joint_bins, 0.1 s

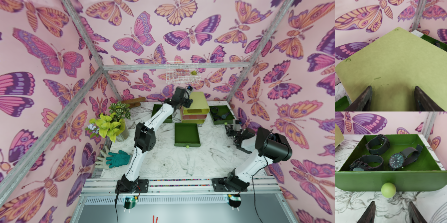R joints -32 112 32 54 -33 -13, 402 -444 39, 93 6 -36, 6 -100 -2, 46. L joints -35 133 131 -27 9 5, 528 -94 239, 62 -62 -49, -70 -71 0, 61. Camera -47 69 797, 64 0 -77, -1 -100 -2

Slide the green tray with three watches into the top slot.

129 130 129 129 130 129 128 128 128 126 130 128 128 164
